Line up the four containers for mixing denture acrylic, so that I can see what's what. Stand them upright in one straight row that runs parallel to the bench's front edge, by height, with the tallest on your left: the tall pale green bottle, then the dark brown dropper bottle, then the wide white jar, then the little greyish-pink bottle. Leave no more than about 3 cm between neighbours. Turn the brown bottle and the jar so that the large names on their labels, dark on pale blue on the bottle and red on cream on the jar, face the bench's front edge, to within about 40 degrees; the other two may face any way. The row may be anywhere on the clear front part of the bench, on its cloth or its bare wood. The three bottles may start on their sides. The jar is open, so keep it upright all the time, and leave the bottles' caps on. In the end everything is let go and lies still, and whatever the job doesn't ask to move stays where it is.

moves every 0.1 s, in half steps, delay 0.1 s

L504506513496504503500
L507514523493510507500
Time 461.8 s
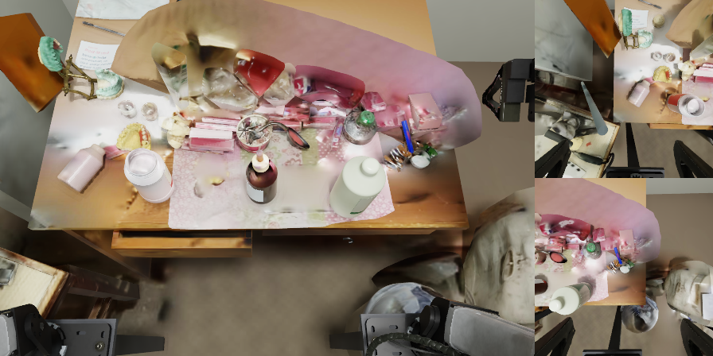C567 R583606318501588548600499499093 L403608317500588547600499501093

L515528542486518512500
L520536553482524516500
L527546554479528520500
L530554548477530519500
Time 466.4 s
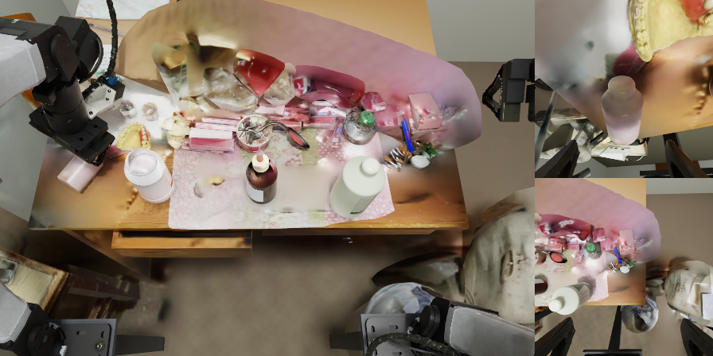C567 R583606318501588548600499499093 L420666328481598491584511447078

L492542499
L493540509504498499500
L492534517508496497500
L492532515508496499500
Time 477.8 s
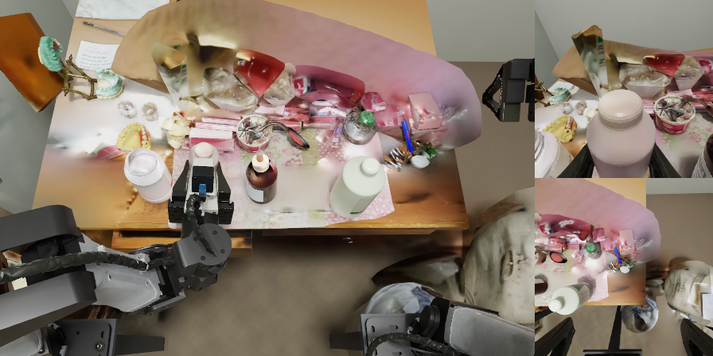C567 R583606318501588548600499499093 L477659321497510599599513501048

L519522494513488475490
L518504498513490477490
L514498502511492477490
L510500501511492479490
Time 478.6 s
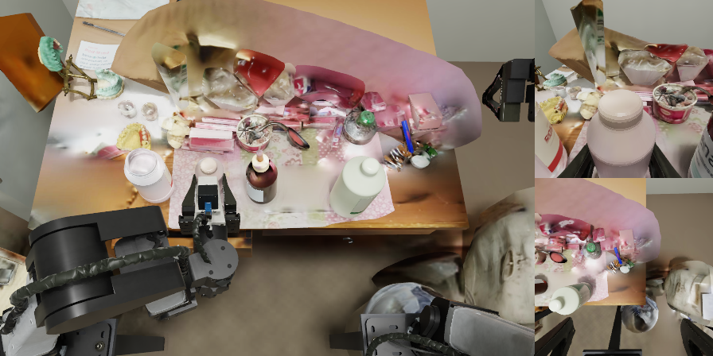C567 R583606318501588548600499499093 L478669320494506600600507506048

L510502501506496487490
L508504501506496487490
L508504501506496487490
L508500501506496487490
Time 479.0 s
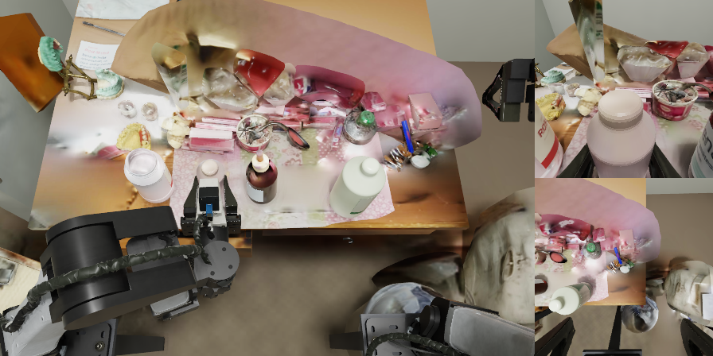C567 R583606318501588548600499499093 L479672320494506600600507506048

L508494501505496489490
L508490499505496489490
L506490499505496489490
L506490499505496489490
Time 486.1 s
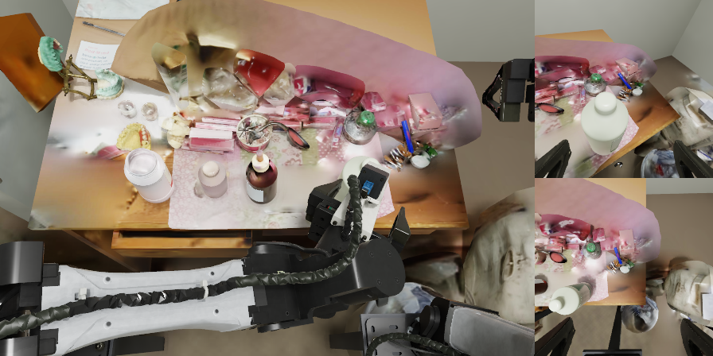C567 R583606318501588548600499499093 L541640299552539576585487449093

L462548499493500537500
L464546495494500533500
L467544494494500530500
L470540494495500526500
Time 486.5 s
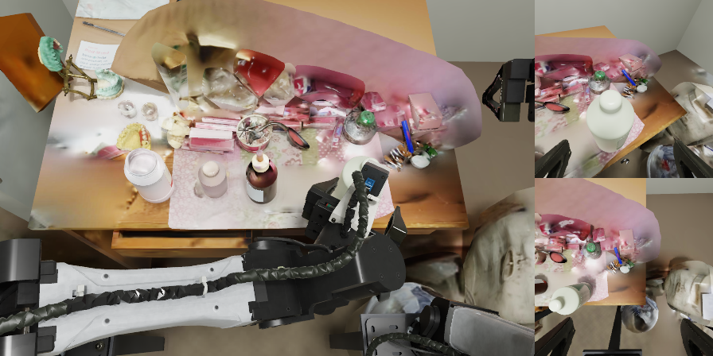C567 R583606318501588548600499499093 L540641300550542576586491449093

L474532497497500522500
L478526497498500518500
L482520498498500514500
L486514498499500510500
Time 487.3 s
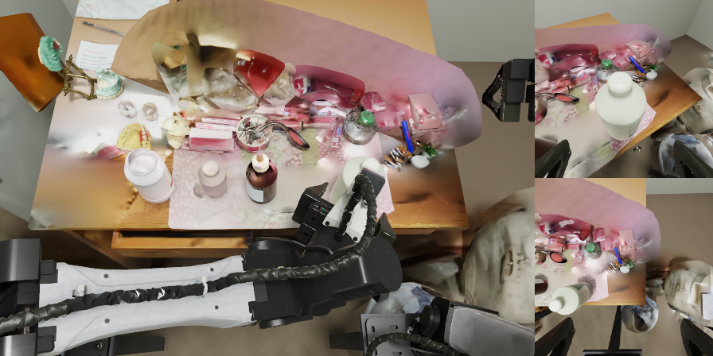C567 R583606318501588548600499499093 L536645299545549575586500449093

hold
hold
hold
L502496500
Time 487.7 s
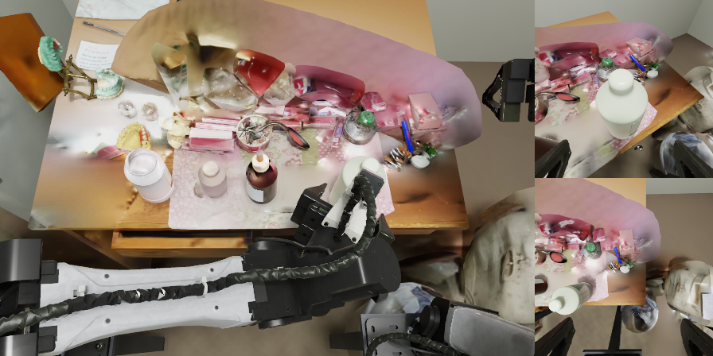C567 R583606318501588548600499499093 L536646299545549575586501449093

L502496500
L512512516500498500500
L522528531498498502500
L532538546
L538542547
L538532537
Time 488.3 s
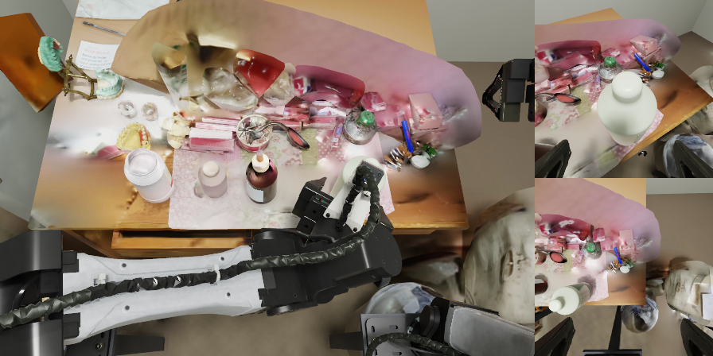C567 R583606318501588548600499499093 L537650304542551575587502450093

L537518527
L537508523501504494500
L535506523501504494500
L532508520
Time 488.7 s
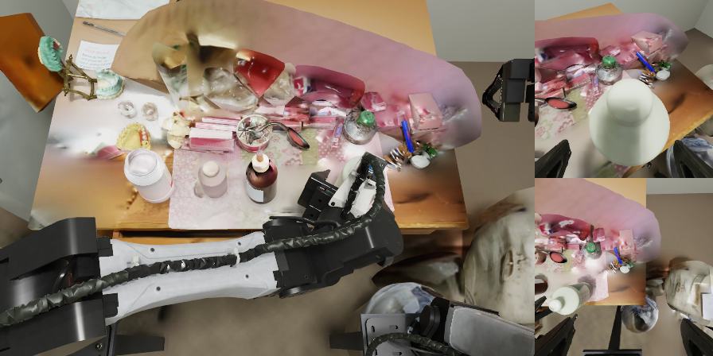C567 R583606318501588548600499499093 L540654309542551575587502450093

L528510518
L526510515
L527510513
L526510515
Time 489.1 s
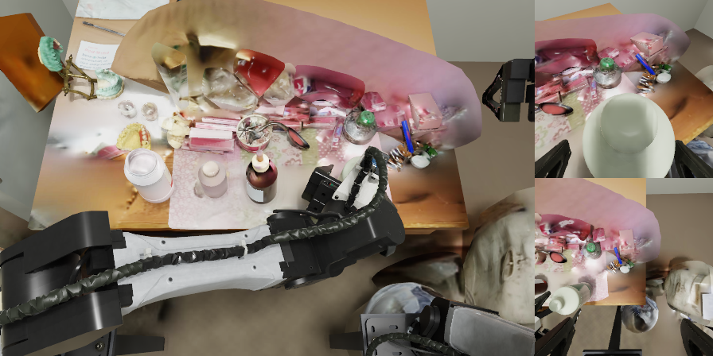C567 R583606318501588548600499499093 L541656312542551575586502450093

L525506513
L521504509
L520502504
L518500502501502496493
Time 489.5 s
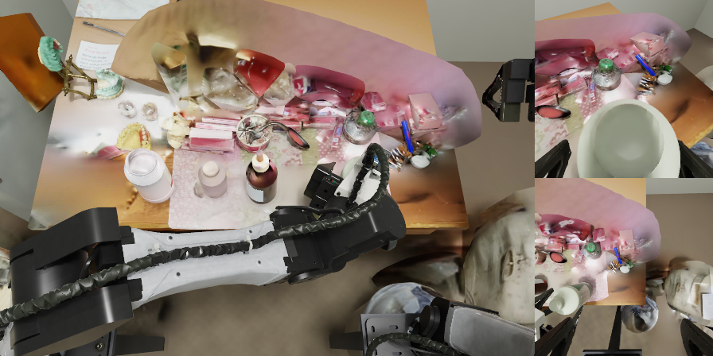C567 R583606318501588548600499499093 L542657313542551575586502450093

L518500502501500496493
L518502502501500496495
L514502502
L506502501
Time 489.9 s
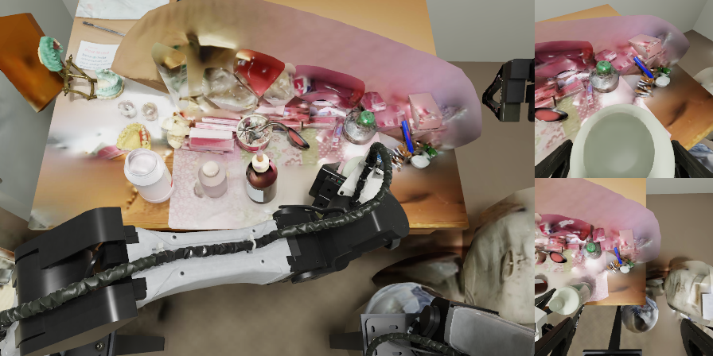C567 R583606318501588548600499499093 L544657314543551575586501449086

L504500499
L502498498500500498460
L502498498500500498460
L500502498500500500460
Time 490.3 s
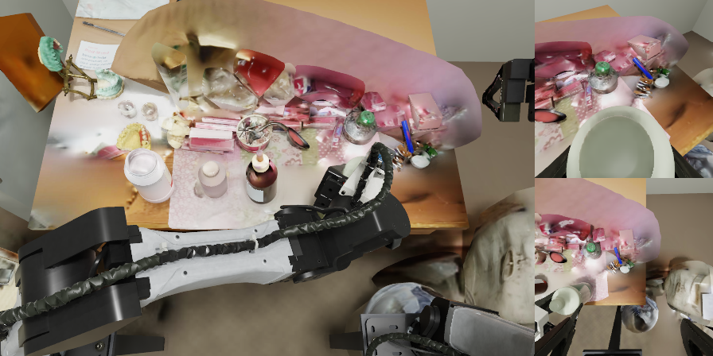C567 R583606318501588548600499499093 L545657314543550575586501449071

L500502498500500500460
L500502498500500500460
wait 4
L500480500
L498458500
L486426516500496500490
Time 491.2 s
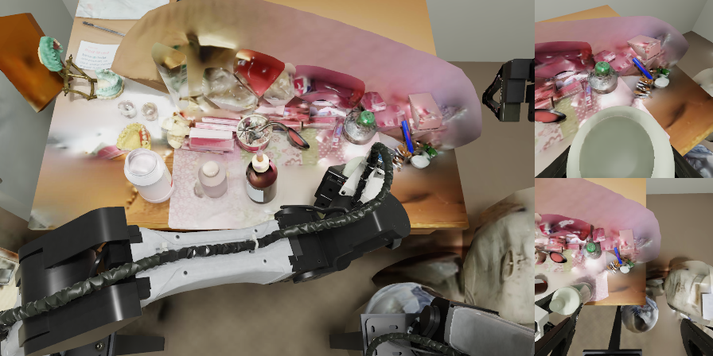C567 R583606318501588548600499499093 L545657314543550575586501449071

L476396533500494498490
L454360549503490494490
L456368545505490491490
L442344545507486489490
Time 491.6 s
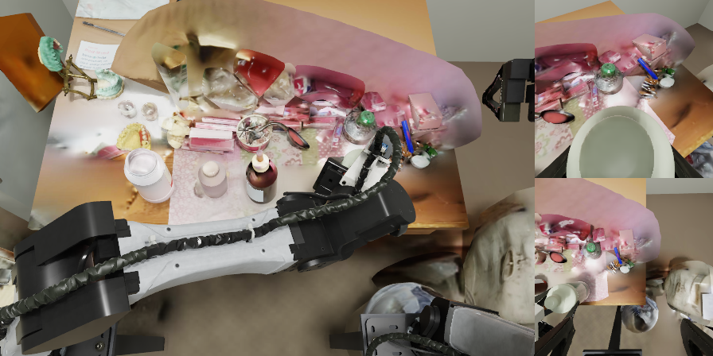C567 R583606318501588548600499499093 L542652317539554574587504451071

L435332536507486489490
L447360523507490491490
L430350527507488491490
L414348527507484491490
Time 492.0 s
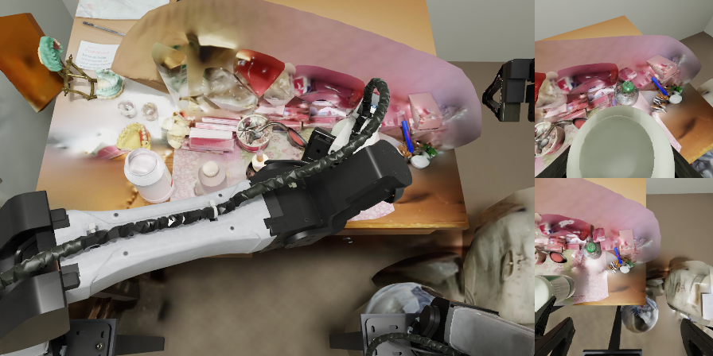C567 R583606318501588548600499499093 L536638322537553576589503455071

L427372521507486493490
L415358521509484489490
L397356517509482489490
L412380513509484491490
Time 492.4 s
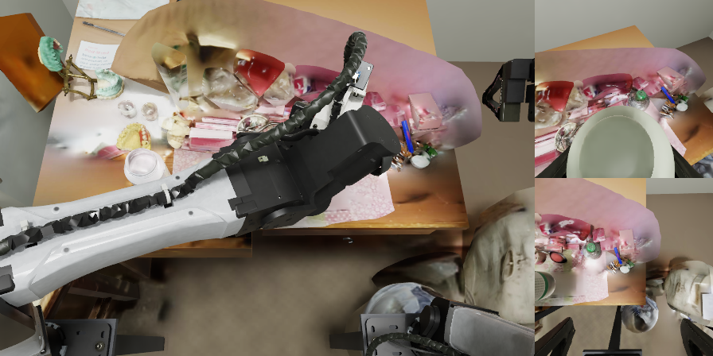C567 R583606318501588548600499499093 L527626325534553578591503459071

L396370513509480489490
L392390511509478491490
L382406505509476493490
L374416506509474493490
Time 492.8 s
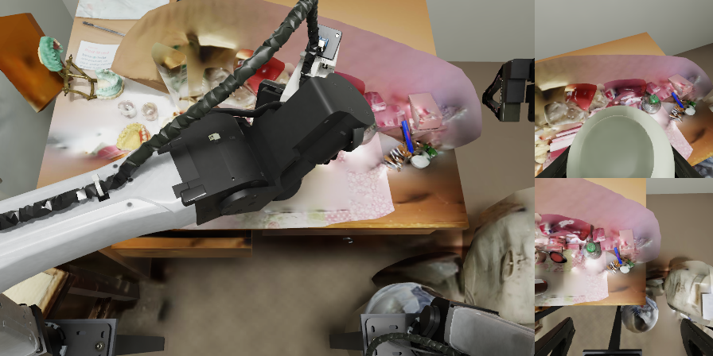C567 R583606318501588548600499499093 L516615326530552580593502464071

L397436503507478495490
L397456503506476497490
L393470501504476499490
L379476501504474499490
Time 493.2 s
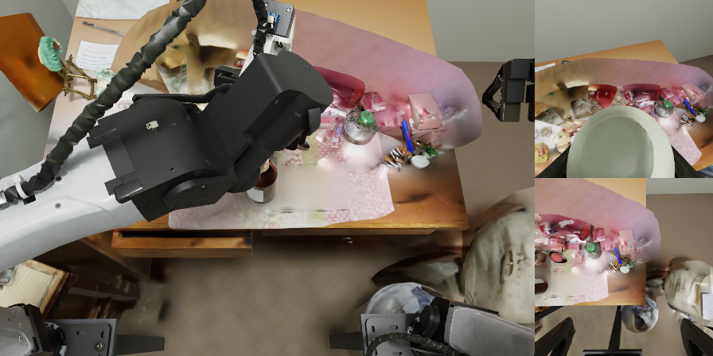C567 R583606318501588548600499499093 L504610327524552582596501472071

L397466501506478497490
L397462503509476495490
L395466501509476495490
L381476499508474497490
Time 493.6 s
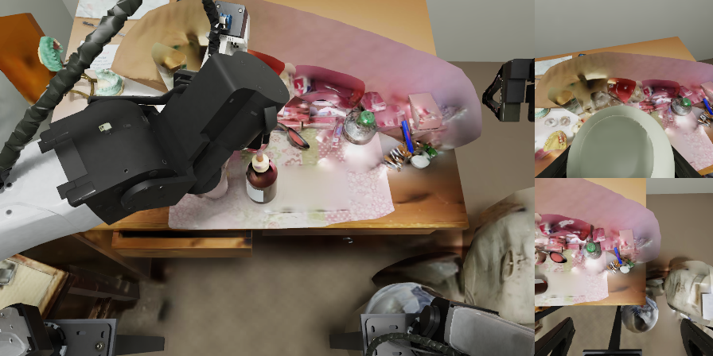C567 R583606318501588548600499499093 L492611327517553583598501479071

L399474499508476497490
L399474499508476497490
L399476499508476497490
L383486499508472499490
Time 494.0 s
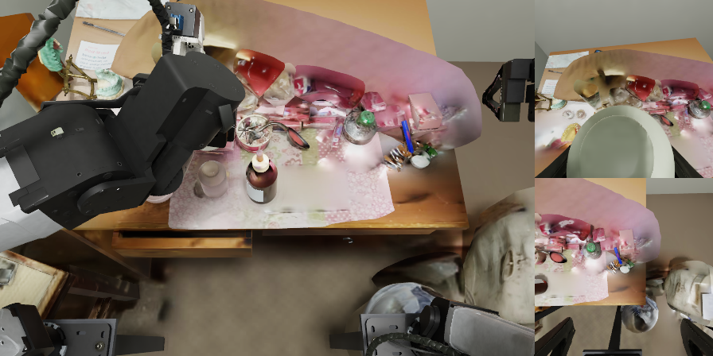C567 R583606318501588548600499499093 L479612327509553584599502488071

L402480498508476497490
L402480496510476497490
L400484495510476497490
L386490496510472499490
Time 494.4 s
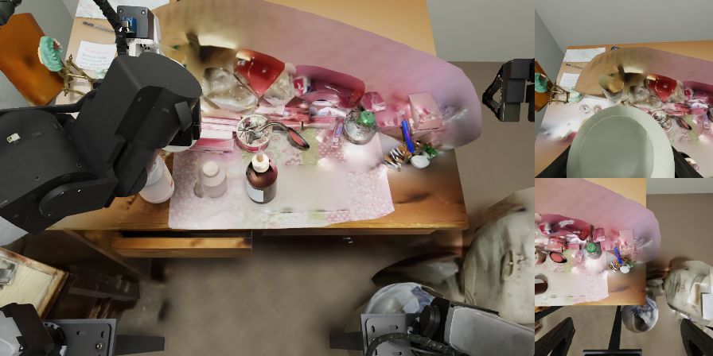C567 R583606318501588548600499499093 L467614327502554584600502497071

L407482498510476497490
L410482497512476498490
L406488496512474498490
L390496494510470499490
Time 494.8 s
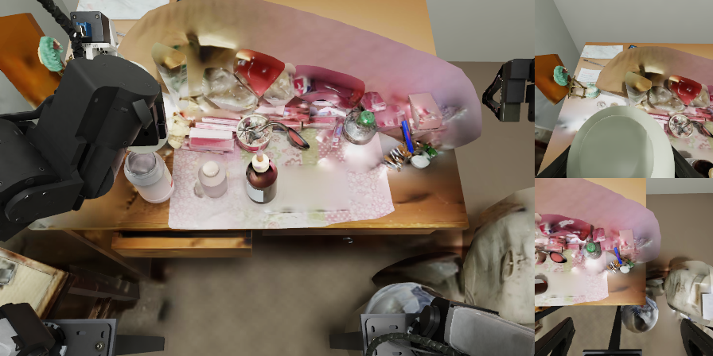C567 R583606318501588548600499499093 L455616327493554584600503506071

L412488497512474498490
L418490496514476498490
L416500495514474498490
L400508493512470500490
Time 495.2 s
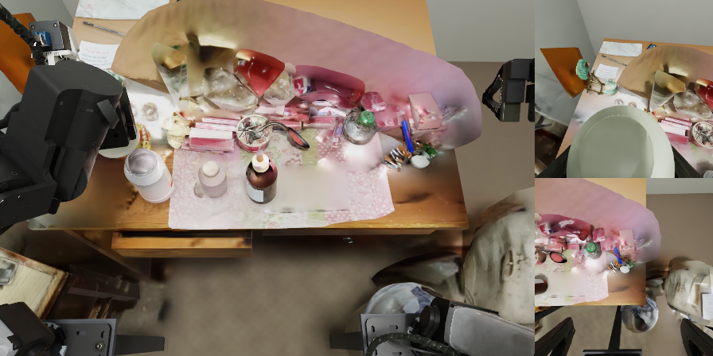C567 R583606318501588548600499499093 L443619327484554583598503517071

L420498496512476500490
L430504493514476498490
L437518492514478498490
L427536489512474500490
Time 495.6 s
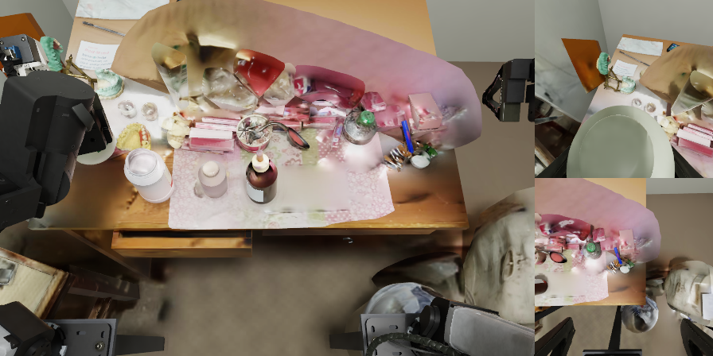C567 R583606318501588548600499499093 L432625326475554580596503528071

L439520490512476500490
L447518491514478498490
L451522492519478496490
L441540487516474498490
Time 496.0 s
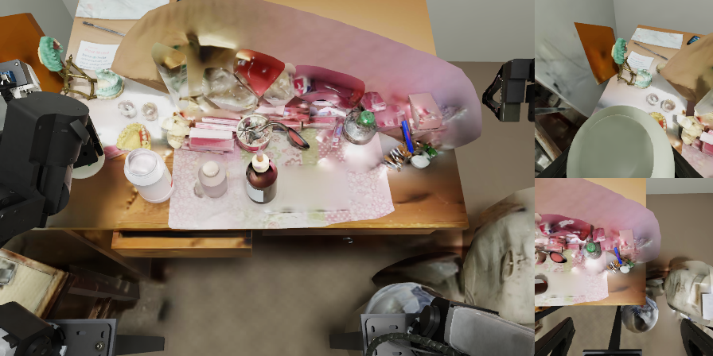C567 R583606318501588548600499499093 L425634325468555577593504535071

L451526490516478498490
L459526491516480498490
L465522494518482498490
L463528491518482498490
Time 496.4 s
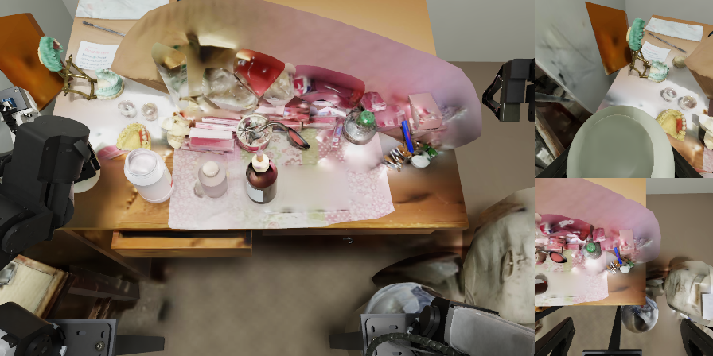C567 R583606318501588548600499499093 L420645322463556574591505541071

L469514494516484500490
L476504499518486498490
L481498504518488498490
L481506504516488500490
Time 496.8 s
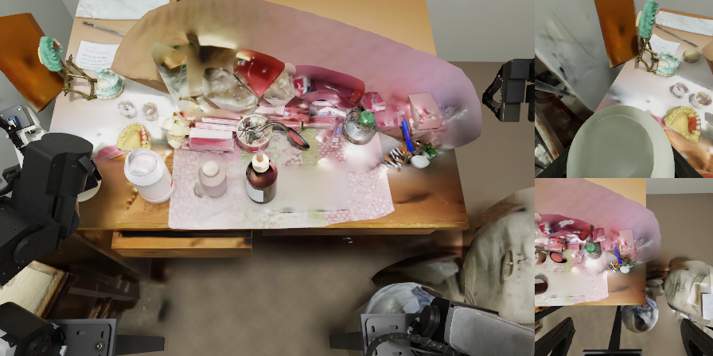C567 R583606318501588548600499499093 L417652321461555574590503544071

L482508502512488502490
L482504502512490502490
L482492502512490502490
L482492502512490502490
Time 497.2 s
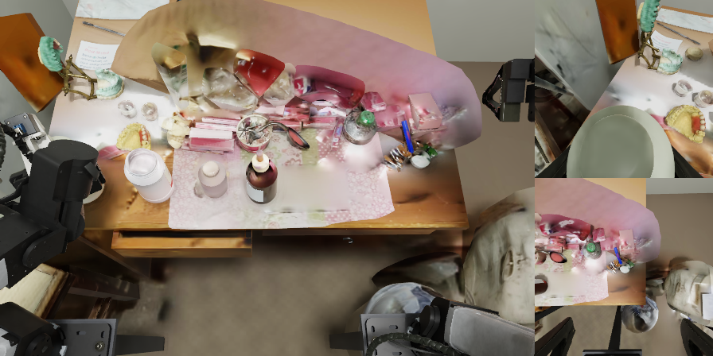C567 R583606318501588548600499499093 L417656321461555574589502545071

L482494500512490503490
L482500498510490503490
L480502497510490503490
L482500498508492503490
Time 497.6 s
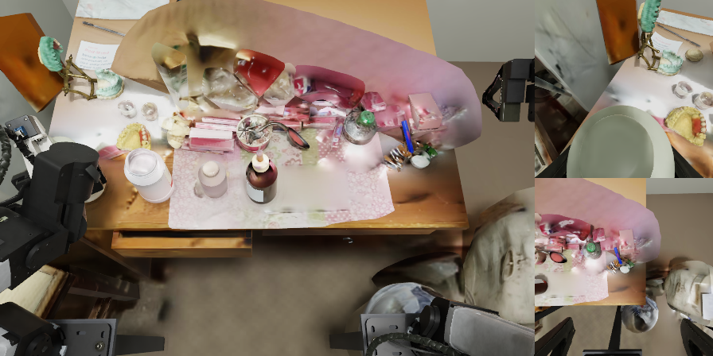C567 R583606318501588548600499499093 L417657322461553575589501546071

L482498496506492503490
L483498494503494504490
L483498492503494504490
L483498492503494504490
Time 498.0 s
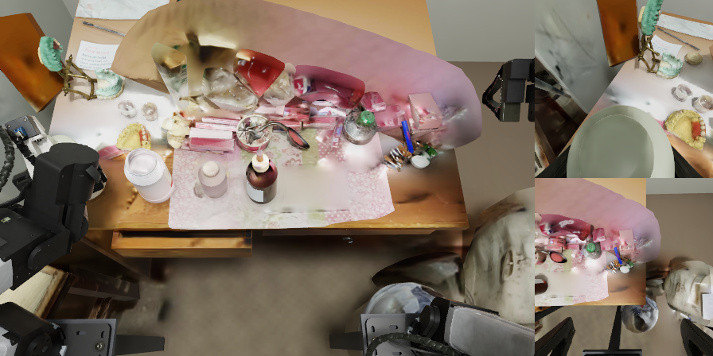C567 R583606318501588548600499499093 L417657322460552576589500546071

L483498492501494504490
L485498492501494504490
L487498492499494504490
L491498493
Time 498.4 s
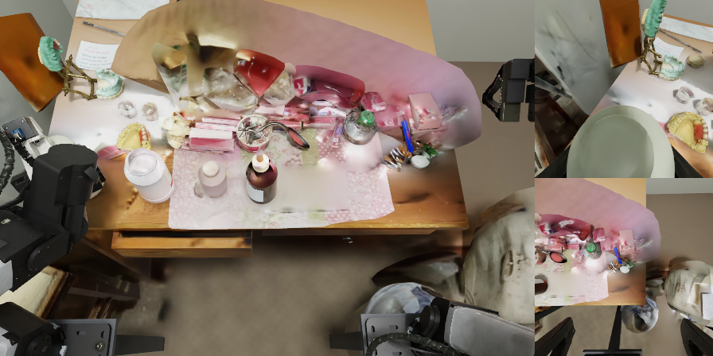C567 R583606318501588548600499499093 L416657322459551576588500548071

L495498495
L496498498
hold
hold
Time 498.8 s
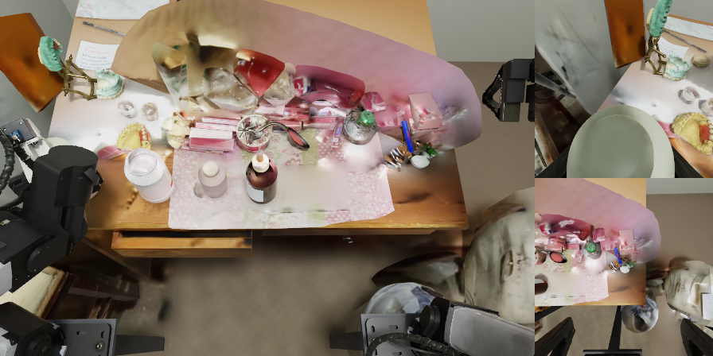C567 R583606318501588548600499499093 L415657321457550575587501549071

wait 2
L502500500
L502502502
L502502502502502498515
L502502502502502500515
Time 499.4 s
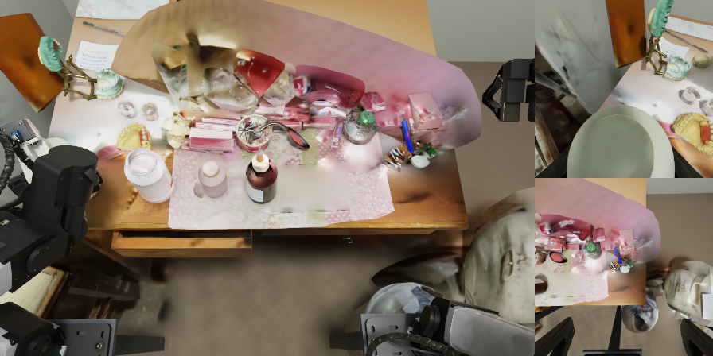C567 R583606318501588548600499499093 L415657321457550575587501549071

L502502502502502498514
L502506500
L504508499
L504508499
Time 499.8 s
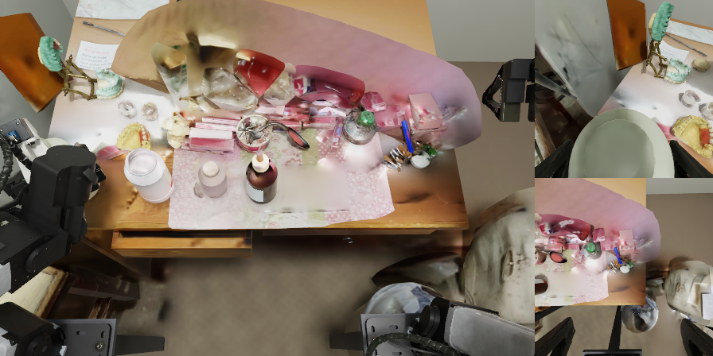C567 R583606318501588548600499499093 L414656321456549575586500550085

L511498493
L514490486
L521478474
L525468465
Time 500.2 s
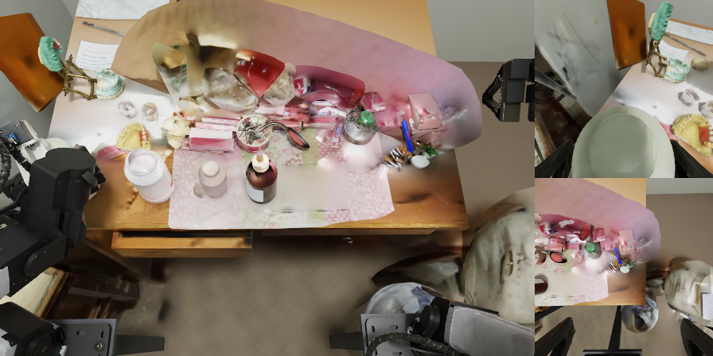C567 R583606318501588548600499499093 L415656320457549576587500549085

L525456459494498499500
L524448455492496499500
L526450453486496498500
L528458451480498497500
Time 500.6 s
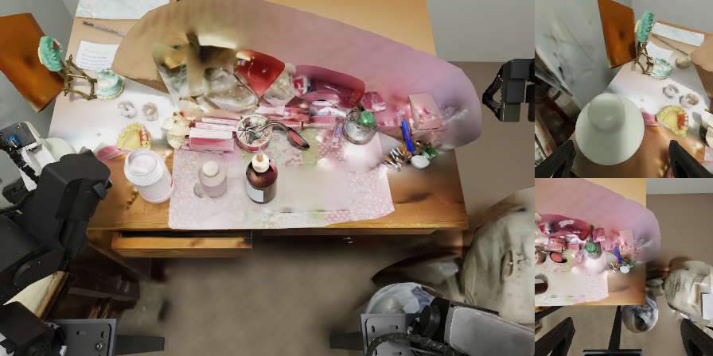C567 R583606318501588548600499499093 L422649316461550577589497546085

L542470457471498492500
L555480463463496491500
L546494468467496492500
L554506471463496489506
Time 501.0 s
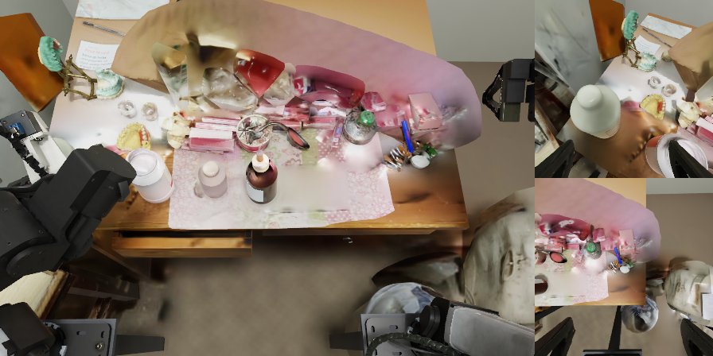C567 R583606318501588548600499499093 L431641313466559573589496545085

L558514469461496487506
L566510476463496487500
L573516477462496485500
L566520476463496487500
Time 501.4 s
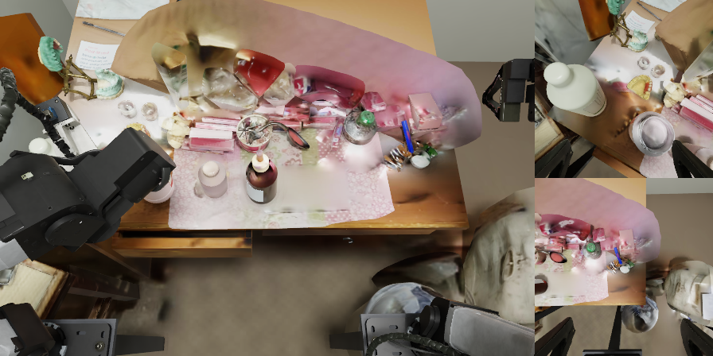C567 R583606318501588548600499499093 L442641312469571564589497546090

L561518478465496490500
L551522478469496492500
L541522479473496493500
L533522480474498495500
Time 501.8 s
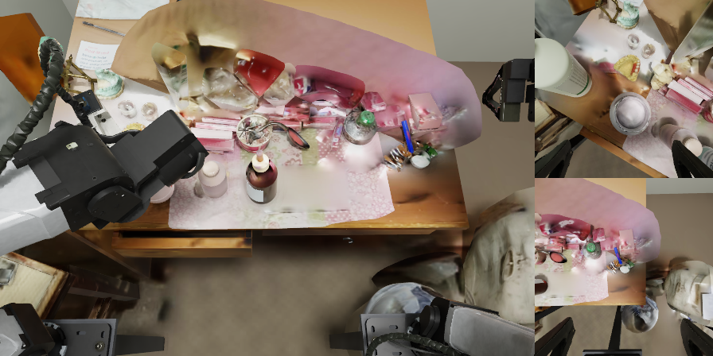C567 R583606318501588548600499499093 L452643312474580554588497548090

L527520479478498497500
L522514483482498498500
L512516485486500500500
L503518488488500502500
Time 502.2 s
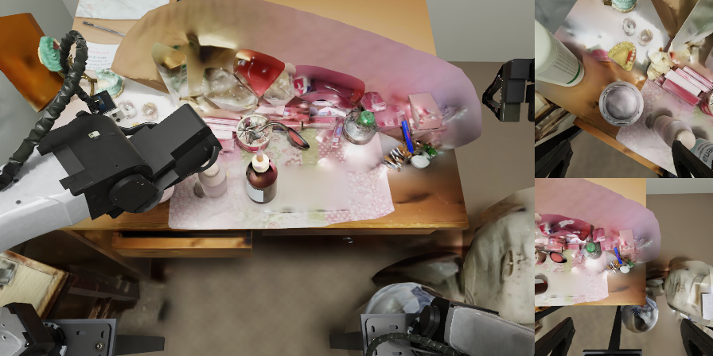C567 R583606318501588548600499499093 L456645312476584549587497549090

L501520492490500503500
L499524494490500503500
L497526494490500503500
L495524491489500505500
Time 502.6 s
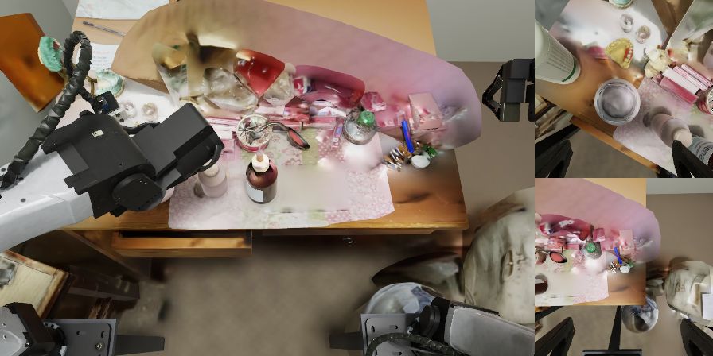C567 R583606318501588548600499499093 L457646312477585548587496549090

L493520489489500507500
L495518489489502507500
L494516487489502507500
L494516487491500507500
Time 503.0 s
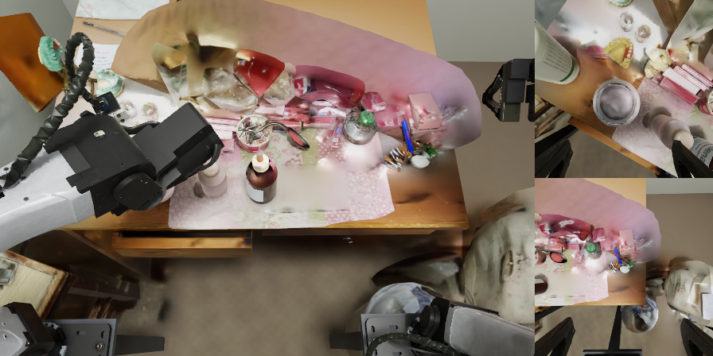C567 R583606318501588548600499499093 L457647312478585548587495549090

L493514489491500507500
L493510489493500505500
L495504491
L497500496
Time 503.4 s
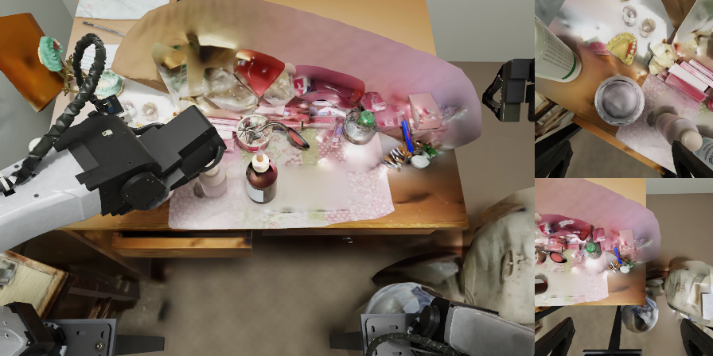C567 R583606318501588548600499499093 L456649311476586545587499549090

hold
hold
hold
L495520511
L487542523
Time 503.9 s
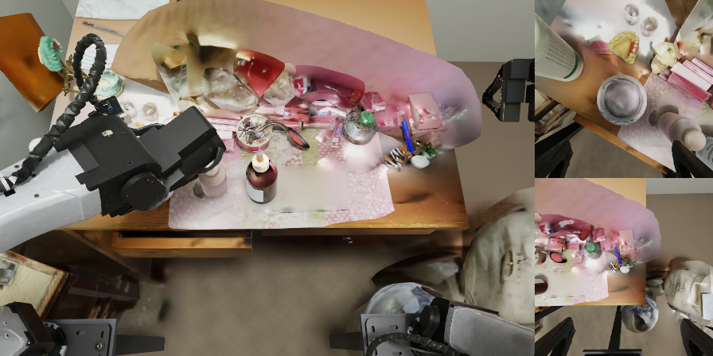C567 R583606318501588548600499499093 L456649311475586544587500549090

L484558532
L491554539
L501544538505502495500
L506536535505504495500
